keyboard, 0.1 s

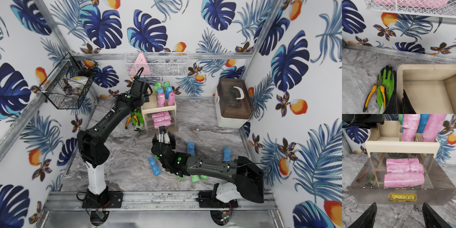R -47 665 391, -18 28 94, 98 -1 19, 67. L -190 612 636, -16 57 81, 98 1 19, 8. Camera 886, 0 78 62, 100 0 0

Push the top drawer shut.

R> a2 f2 w13 L> x8
